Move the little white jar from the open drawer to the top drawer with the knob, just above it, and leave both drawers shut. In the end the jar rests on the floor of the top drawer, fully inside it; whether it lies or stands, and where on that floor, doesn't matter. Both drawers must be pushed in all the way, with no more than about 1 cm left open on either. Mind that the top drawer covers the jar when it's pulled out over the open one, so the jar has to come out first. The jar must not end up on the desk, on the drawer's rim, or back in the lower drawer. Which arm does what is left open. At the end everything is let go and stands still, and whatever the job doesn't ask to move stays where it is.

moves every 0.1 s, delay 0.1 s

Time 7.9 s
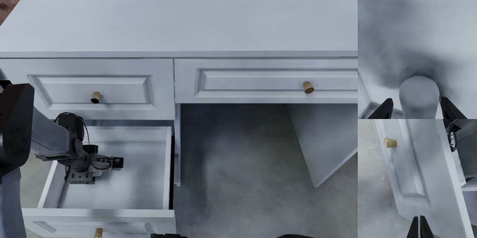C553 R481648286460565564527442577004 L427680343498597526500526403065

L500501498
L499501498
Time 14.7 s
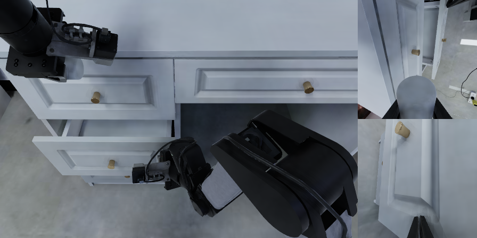C553 R482656341448557563499425566004 L445573339498592539498539408040

R497472544516495504500
R498474539515496504500
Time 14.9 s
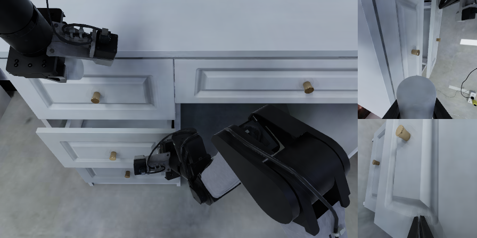C553 R481654348446554565497422563003 L445573339498592538498538408040

R499480535512497503500
R500482533510499503500
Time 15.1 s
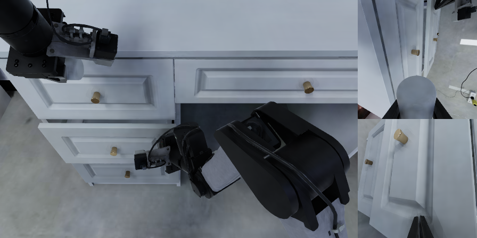C553 R481653351444552565495420560003 L445573339498592538498538408040

R502481532509501503500
R502482532508502504500
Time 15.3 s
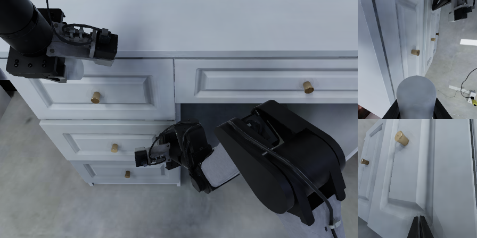C553 R480653354443551564494419558003 L445573339498592538498538408040

R503483531507502504500
R505483532507502503500
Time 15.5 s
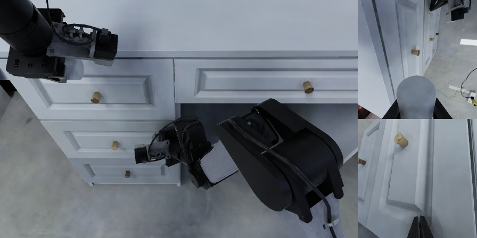C553 R480653356442550564494419558003 L445573339498592538498538408040

R506484530507503503500
R507482532508504503500
